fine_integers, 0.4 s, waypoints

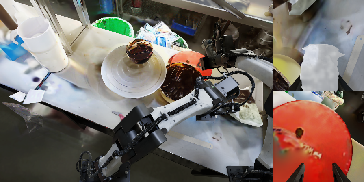R 549 -183 53, 49 15 -86, 28 -96 0, 49. L 237 -101 125, 13 -34 -93, -99 3 -15, 48. Camera 3 190 745, 46 0 -89, 2 -100 1
54881,-18347,5286,-29236,-4176,-8089,4862,23659,-10119,12541,20235,-21479,5130,4770

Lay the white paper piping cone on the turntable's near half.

54881,-18346,5291,-29231,-4176,-8099,4890,24746,375,19329,21582,-20115,4816,4675
